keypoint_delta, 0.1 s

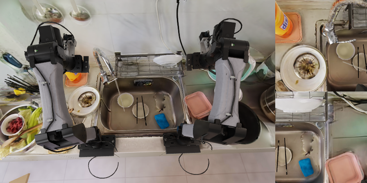R 266 526 422, -2 87 49, 100 0 3, 92. L -274 522 408, -1 87 50, 100 0 3, 92. Camera 848, -1 88 47, 100 1 0

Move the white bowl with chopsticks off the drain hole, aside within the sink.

R496510500498501498498503499
